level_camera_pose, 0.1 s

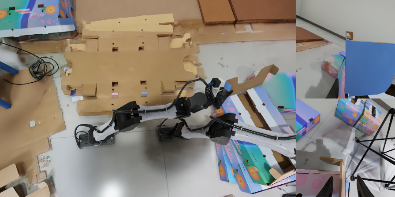R 693 649 23, 83 56 6, 33 -40 -86, 36. L 390 695 313, 91 -12 41, 34 -39 -86, 22. Camera 1017, 3 93 36, 100 -3 0
R673662256583556506533460414036 L597674328591488541534461414022

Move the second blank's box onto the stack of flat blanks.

R673662256583556506533460414035 L597674328591488541534461414023
